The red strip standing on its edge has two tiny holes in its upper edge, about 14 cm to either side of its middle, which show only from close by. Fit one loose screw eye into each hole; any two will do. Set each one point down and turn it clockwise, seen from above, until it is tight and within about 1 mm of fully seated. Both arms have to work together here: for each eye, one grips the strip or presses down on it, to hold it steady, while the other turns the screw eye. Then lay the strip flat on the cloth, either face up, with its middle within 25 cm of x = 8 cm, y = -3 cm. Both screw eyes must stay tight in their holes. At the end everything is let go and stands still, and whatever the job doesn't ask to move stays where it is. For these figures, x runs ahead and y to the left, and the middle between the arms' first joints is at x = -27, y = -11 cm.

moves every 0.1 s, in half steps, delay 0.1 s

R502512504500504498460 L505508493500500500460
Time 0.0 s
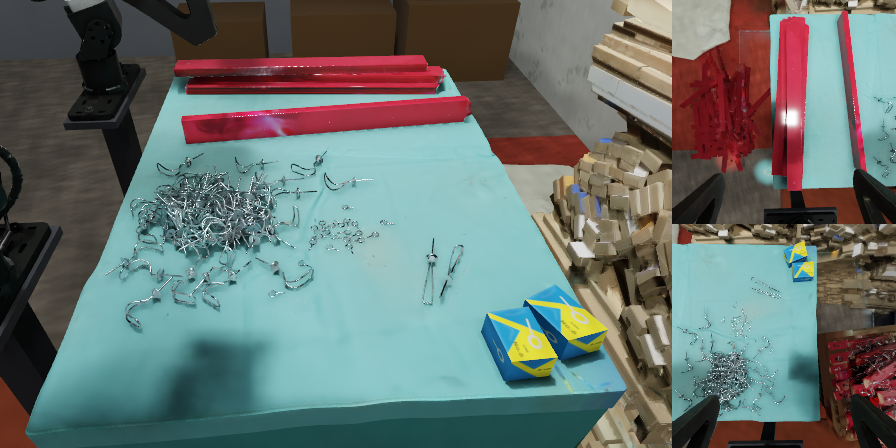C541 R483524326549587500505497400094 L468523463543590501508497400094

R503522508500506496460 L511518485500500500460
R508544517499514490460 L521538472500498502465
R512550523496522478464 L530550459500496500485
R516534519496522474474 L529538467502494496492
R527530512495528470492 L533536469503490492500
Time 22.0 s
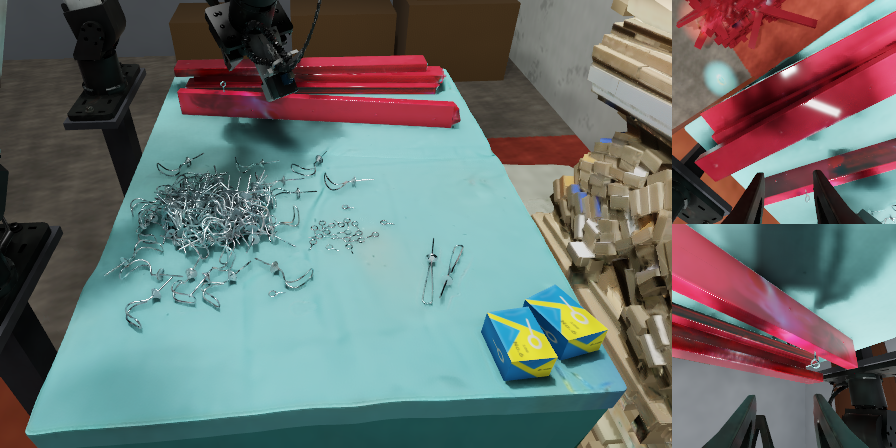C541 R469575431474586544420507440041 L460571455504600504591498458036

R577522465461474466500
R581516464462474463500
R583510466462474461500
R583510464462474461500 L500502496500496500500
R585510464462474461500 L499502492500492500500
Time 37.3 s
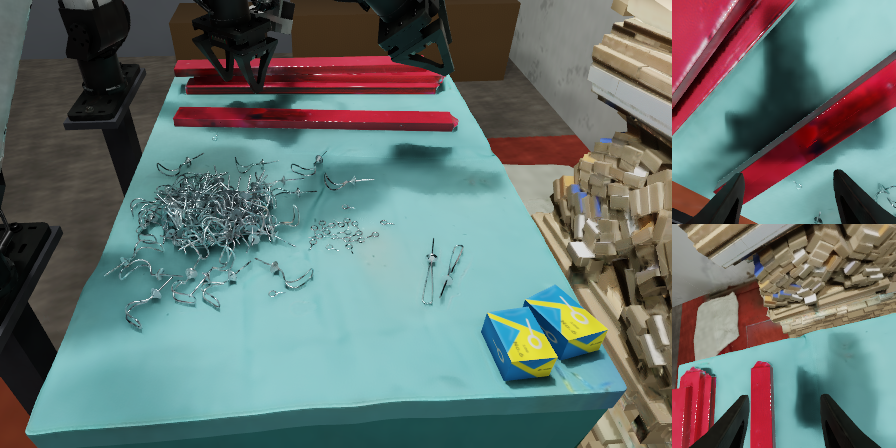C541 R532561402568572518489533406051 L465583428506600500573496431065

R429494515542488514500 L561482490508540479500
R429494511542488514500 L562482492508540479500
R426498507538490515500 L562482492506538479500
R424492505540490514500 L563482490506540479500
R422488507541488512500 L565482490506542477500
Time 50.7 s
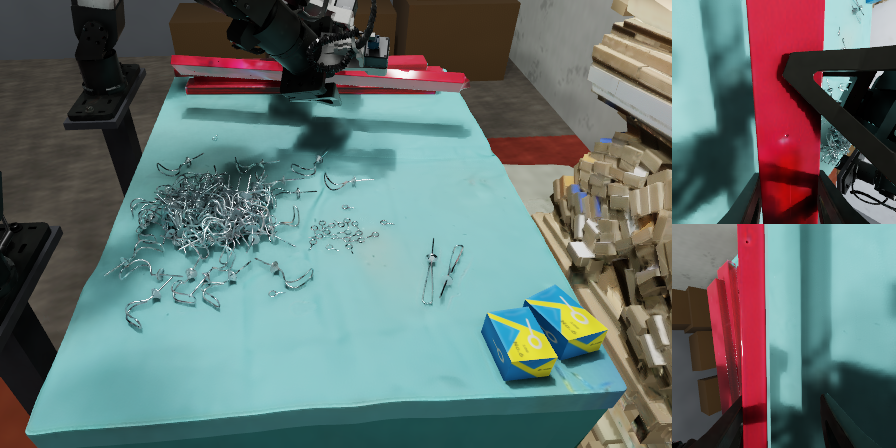C541 R501580422548570552487565425049 L483578428512568428491428431039

R522476524507502491495
R522478520507502493491
R520478518505502493491
R519478514506502495495
R519480510504504496500
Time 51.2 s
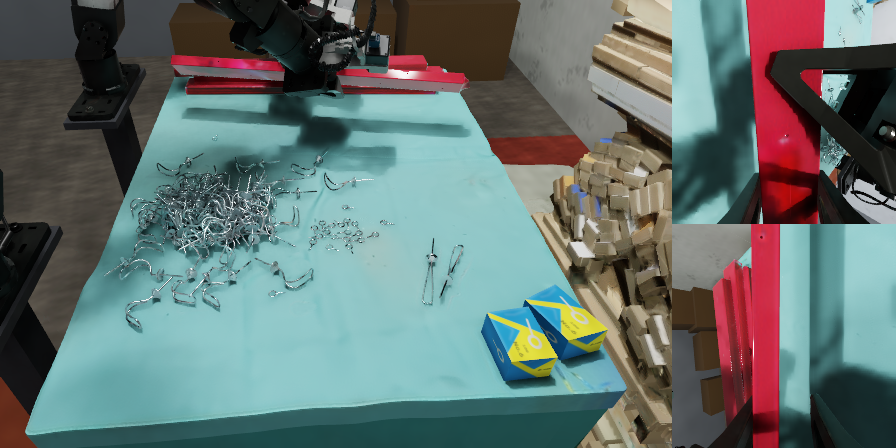C541 R502581424549569553488566426036 L483578428512568428492428431039

R517478510504504496500
R517478508504504496500
R517478508504502496500
R515480509
R509486505
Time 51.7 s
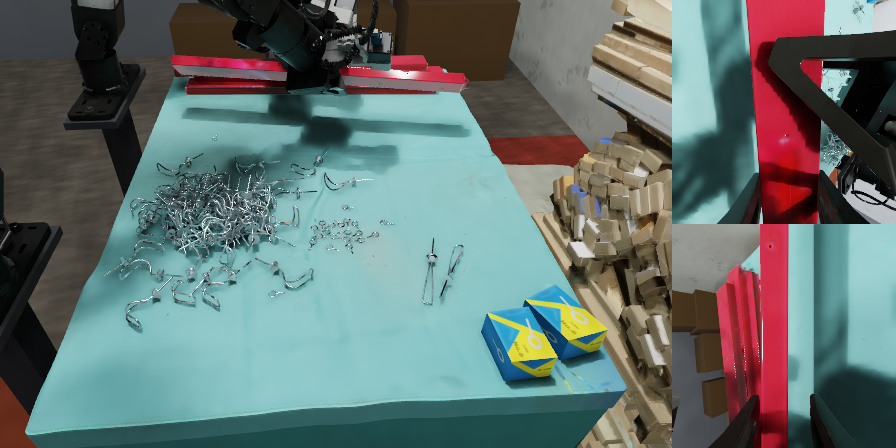C541 R504579425551567554488567427036 L483578428512568428492428431039

R504494500
hold
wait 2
R500504496500500500491
R499506494500500500491
R498504496500500500482
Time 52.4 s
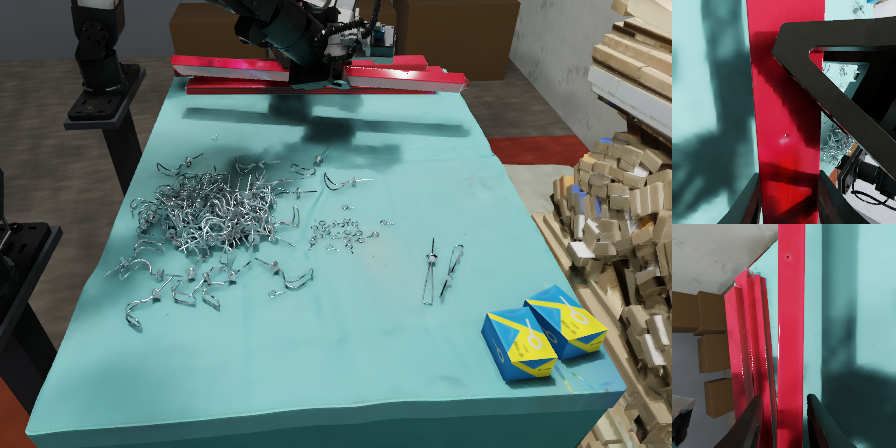C541 R504578426551567554489568427028 L483578428512568428492428431039

R498506496500500500482
R496506498500500500485
R496502500502498500489
R496502500502498500493
R498504498500498500493
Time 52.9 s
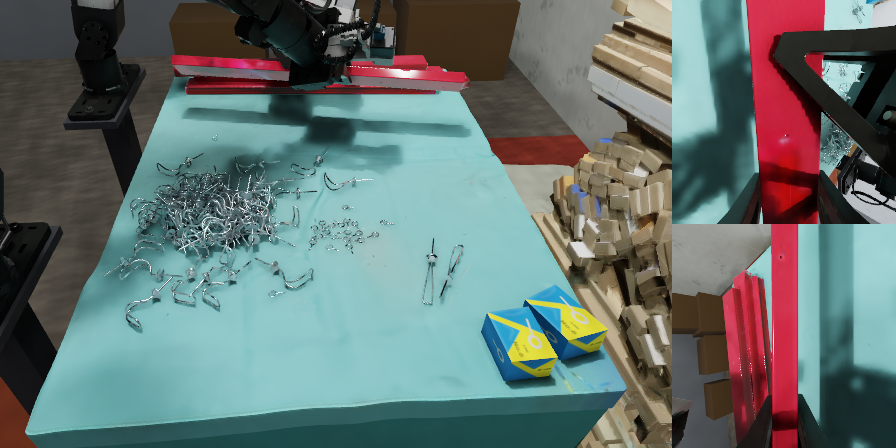C541 R504578425551567553488567427015 L484578428512568428491428431039

R496502500500498500493
R496504500
R496504500
R496502498
R496502498
R498502498
R498504498
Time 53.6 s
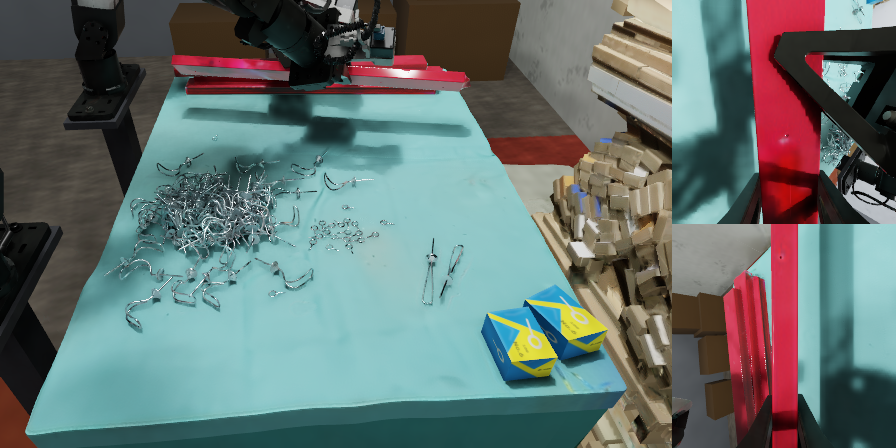C541 R504578425552567554488568428015 L484578428512568428491428431039

R498504498
R498504498
R498504498
R498504498
R498502498
R498504498
R498504498
R498502498
R498502498
R498502498
R498502498
R498502498
R498502498
R498502498
R498502498
R498502498
R498504498
R498502498
L500500498500500500522
R498502498 L500500500498500500522
L500502500500500500516
R509482507508504497490
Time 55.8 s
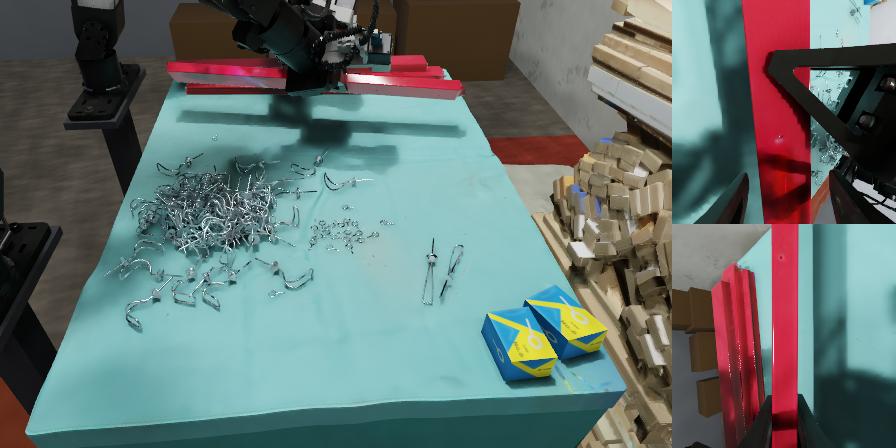C541 R502581423549570551488564424015 L484577427513567427491427432059

R513476513512504497490 L498504502
R513476513512504497490 L498504502
R513476513512504495490 L499498508
R513476513510504495490 L499492514
R513478511510502495490 L503478528502498500500
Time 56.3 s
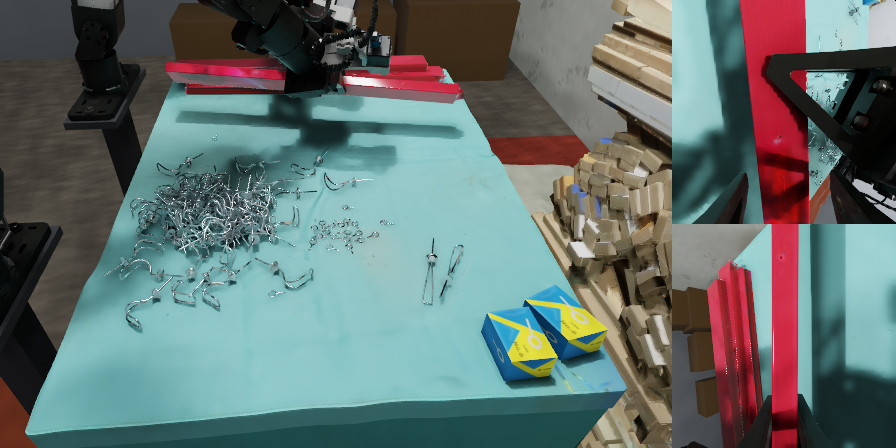C541 R503581424550570552488565425015 L484577427512567427490428432060

R511482509508502495490 L504462542502496502500
R509486507500502498490 L501458550507488505500
R505492506494500499490 L490464547511482511500
R504502504480500502490 L472480539518472520500
R500516500466500505490 L465484537524464524500
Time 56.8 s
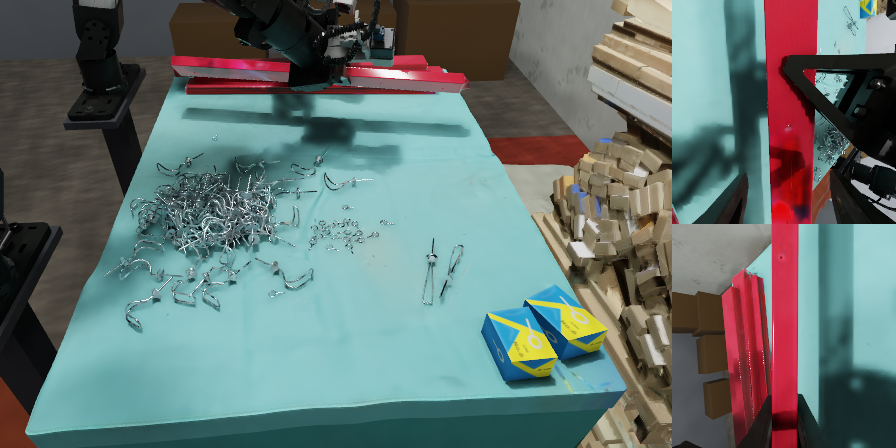C541 R505577426552567554489568427015 L484573434516569429496429430060

R493534495449502509490 L462490540529456525500
R483552488437500512490 L456502542529450531500
R478562478429500515490 L458512544531448533491
R477566468425500517490 L460512544531446531491
R478564460423500517490 L462512544533446531482
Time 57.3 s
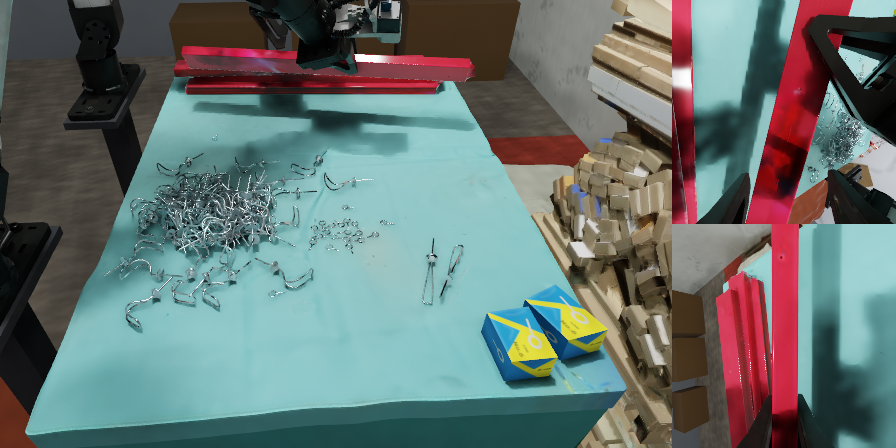C541 R507578431551578537487549414015 L478570439522580445523441423052

R476562456421500517490 L462510546533446529484
R471560452421500517490 L462510544533446529491
R469558449421500517490 L456510544533446531500
R467560445425500517490 L452510545535444531500
R466560441431500516490 L452510545535444531500
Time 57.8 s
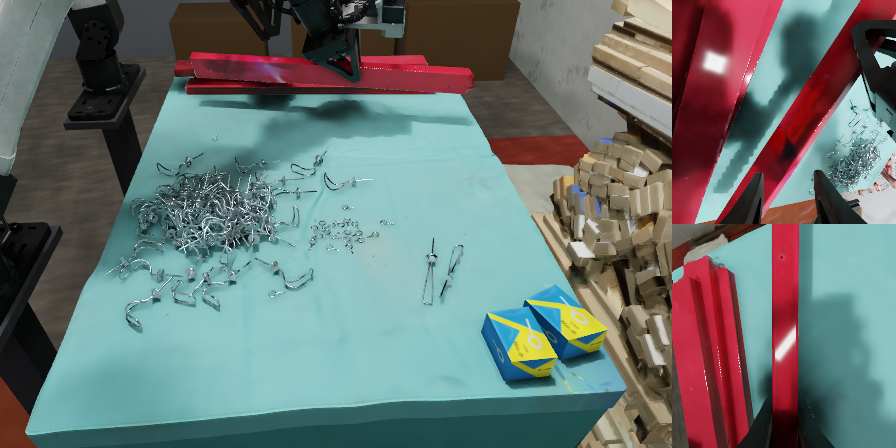C541 R508583434548587511484522404015 L473570445523590464551457425037

R466560437443498513490 L450510547535444531500
R468558437453498512490 L450508549535444531500
R471550443463498510490 L450506549535446529500
R475548450467498509490 L454502546534450525500
R473550452469496509490 L460498542532458521500
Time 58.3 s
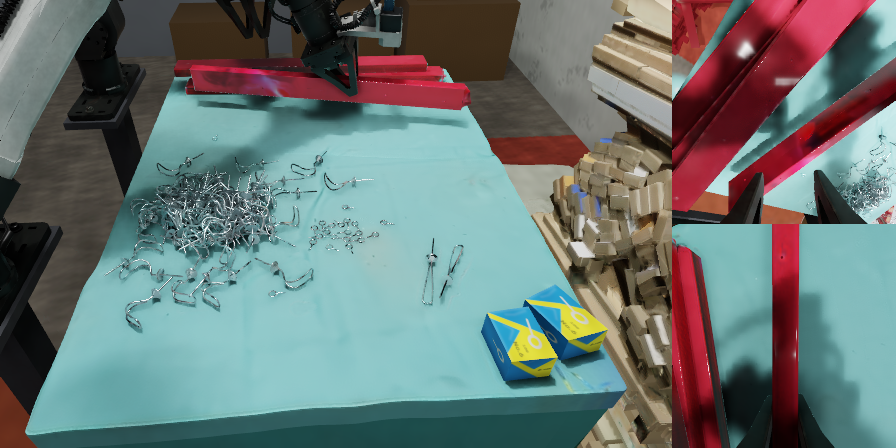C541 R507587432546589501483510402015 L467572449515597482575477438037

R474552454469496511490 L466496539530462517500
R474552454469496511490 L469492537528466515500
R476548458471496509490 L471490537527468514500
R476546458473496509490 L475490534525472512500
R476544458473496509490 L479488534525476510500
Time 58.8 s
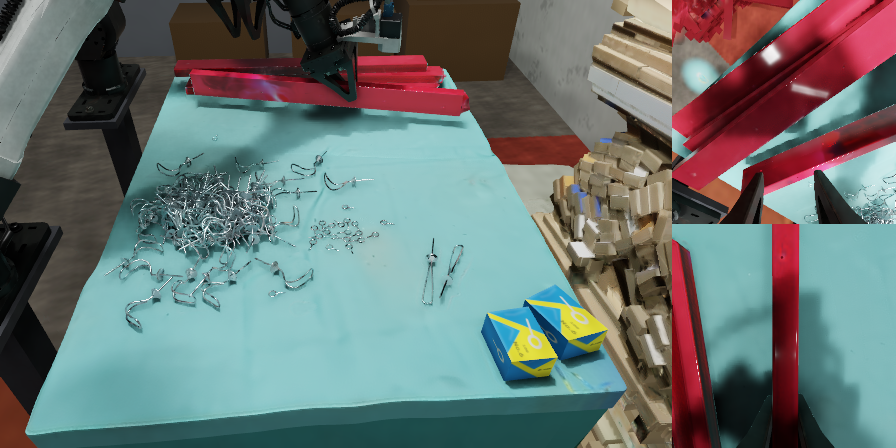C541 R507589431545589499483508402015 L463573451508599493586489450037

R476544460473496509490 L481488532523478510500
R478540462474496506490 L485488528521482508500
R478540462474496506490 L490486525519486506500
R478540462474496506490 L492486523516490504500
R478536462474496506490 L494488523516492502500
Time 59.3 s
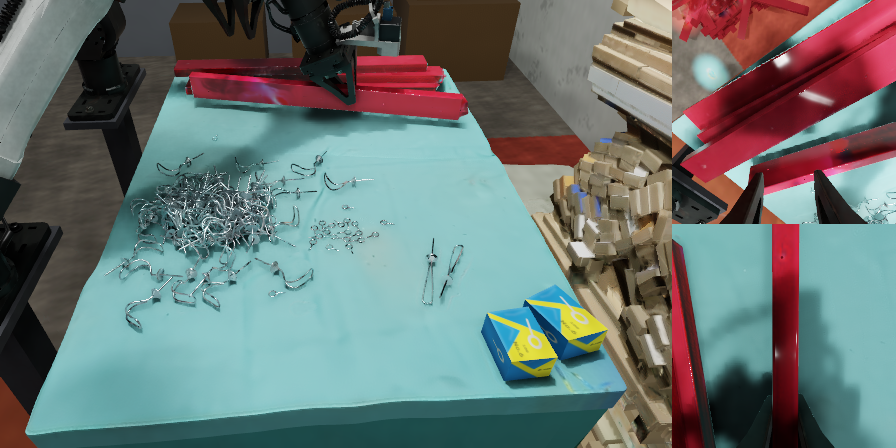C541 R506591430545589498483506402015 L461573453505600497590494456037

R481530468476496506490 L494490521516494502500
R481524472481498508490 L494490521516494502500
R484516477487498507490 L496490518512496503500
R488510481488500505490 L498490516510496501500
R488510481490500505490 L497494510506498501500
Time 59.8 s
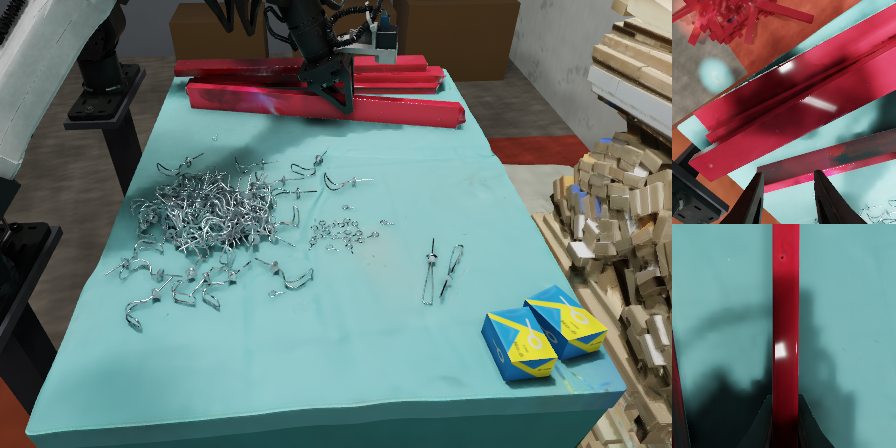C541 R505593429545589494484501401015 L461571454505600502591497458037

R488510481490500505490 L497500506
R491508485492500505490
R491508489495500507490
R493508491497500506490
R493508495
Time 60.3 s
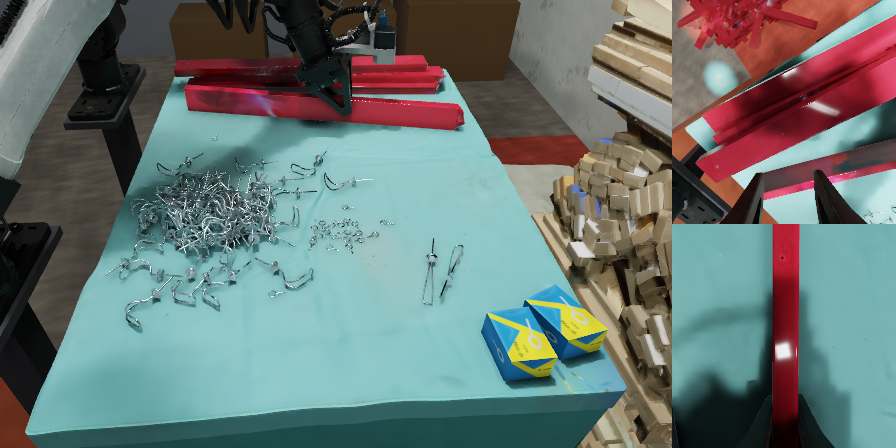C541 R505593427545589491484498401015 L460571455504600504591498458037

R495508494
R496506496
R498502498
R498502500500500504540
R499502506502502504540
R503500512506502501529
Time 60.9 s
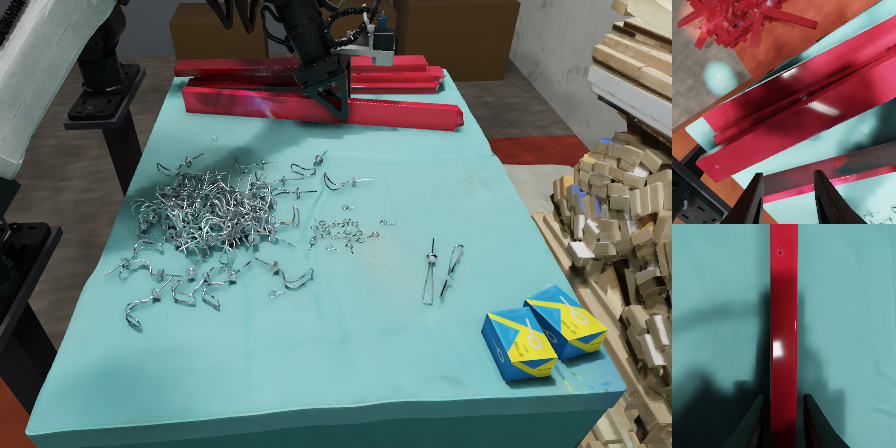C541 R503595424542590486485491401052 L460571455504600504591498458037

R510492521512502497500
R517482529516502495500
R517482529516502495500
R517482529516502495500
R514486525514502495500
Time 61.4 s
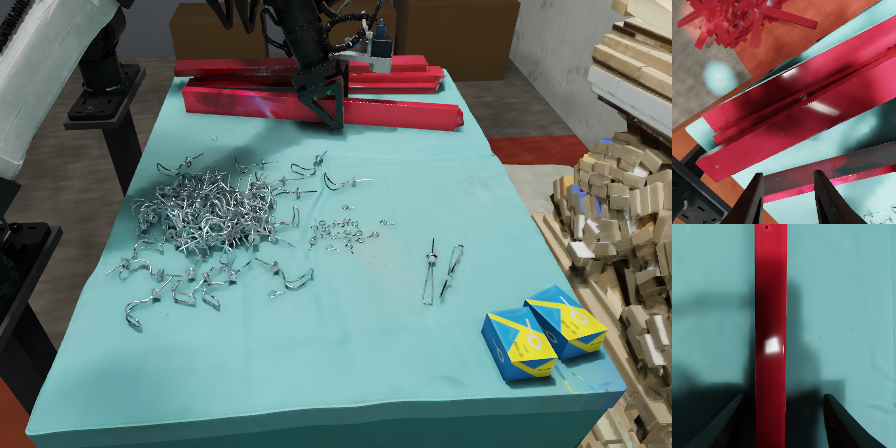C541 R503595425541590486486491401055 L460571455504600504591498458037

R512486517512502495500
R509482513508502495500
R509466511506502495500
R507452509506500495500
R502438500504498496500
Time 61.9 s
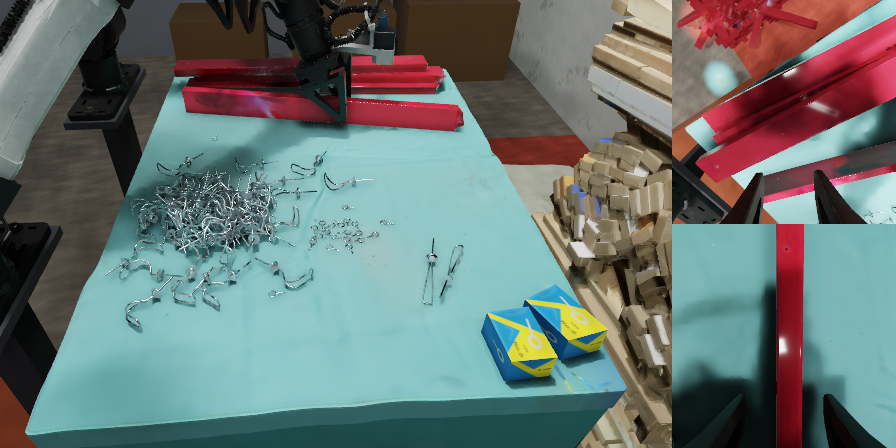C541 R505591428543590491485497401055 L460571455504600504591498458037

R491434487500494500500
R479420474500484498500
R475400468505476493500
R464386455509462487500
R466386455514454483500
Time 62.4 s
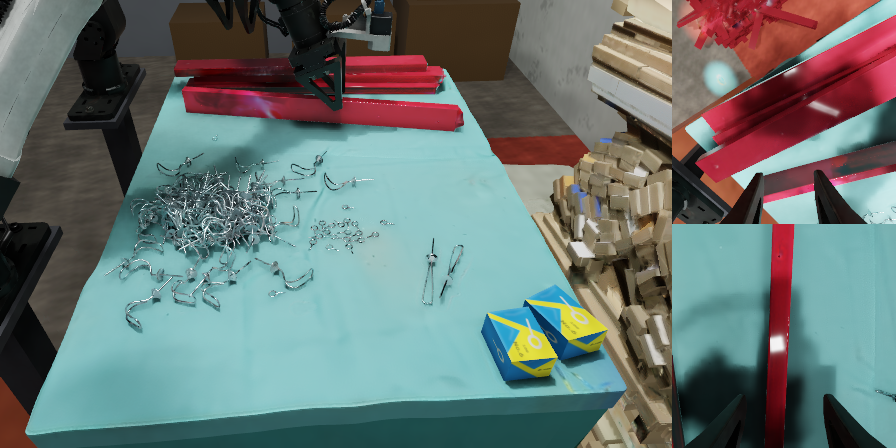C541 R499584422542591492493494400055 L460571455504600504591498458037

R468402463518448480491
R471416473520444478491
R468438485520442478482
R463450495520440476482
R460462506522440476482
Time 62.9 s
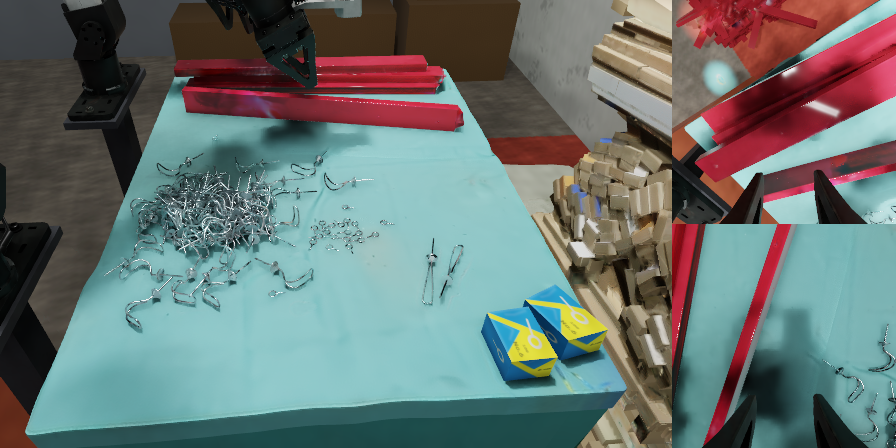C541 R489574413546588511524500403032 L460571455504600504591498458037

R457468514524440476487
R456468520524440476492
R454468522526438473500
R452468523526438473500
R448468523526438473500
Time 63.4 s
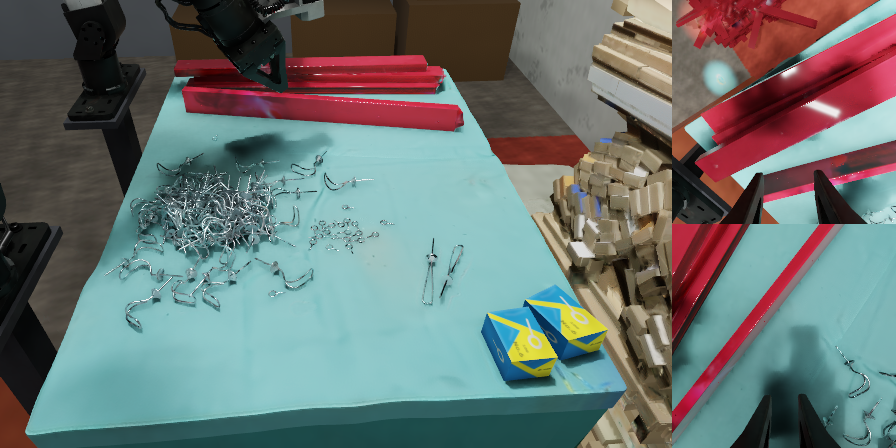C541 R478576410543584532554504416019 L460571455504600504591498458037

R446466525528438473500
R444468525528436473500
R442474526528436475500
R442480524528436475500
R444490521528436473500
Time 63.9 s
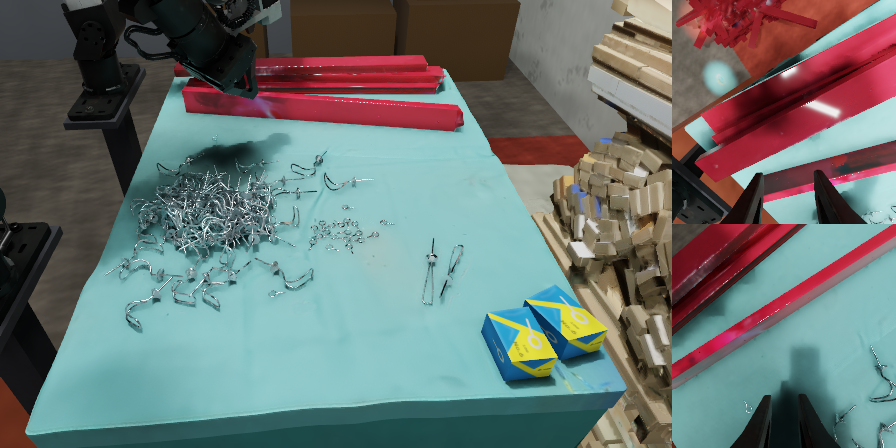C541 R467578409534578552579507439019 L460571455504600504591498458037

R445496517528436473500
R450500519530438473500
R458500518530442473500
R474484519528456477500
R484484520526464477500
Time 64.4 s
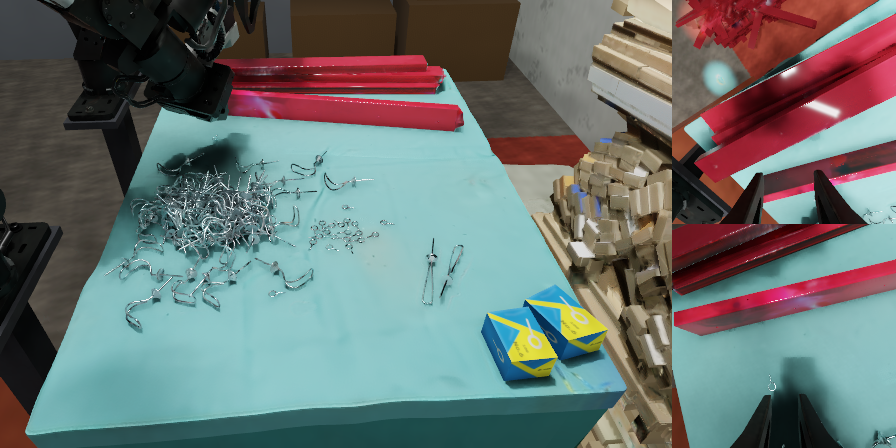C541 R457586408518573566594506468019 L460571455504600504591498458037

R488490519524472482500
R485504511521476484500
R489504509515480489500
R493500509515486489500
R499496510515488489500
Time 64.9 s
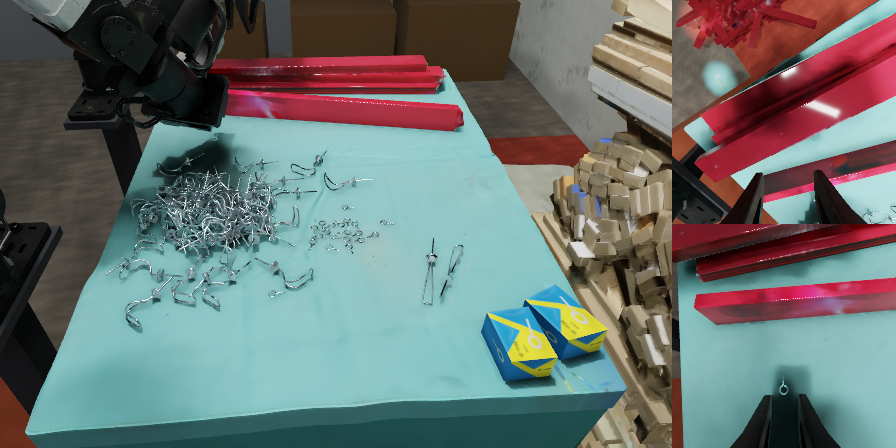C541 R455588409514569571598503478019 L460571455504600504591498458037

R497502508513490491500
R497506506511492491500
R496500504511492491500
R498498504511492491500
R499496506511494493500
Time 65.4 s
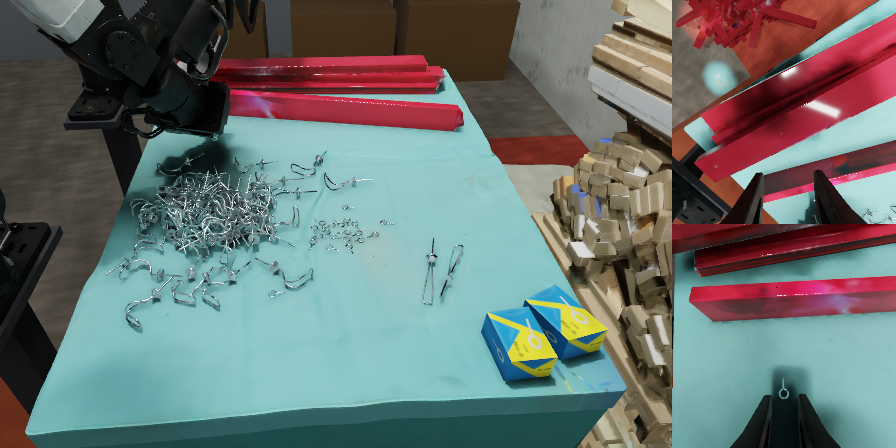C541 R455591410513568572598502480019 L460571455504600504591498458037

R498496504511494493500
R496494502509494493500
R496490502509494493500
R496488502509494493500
R496488502509494493500
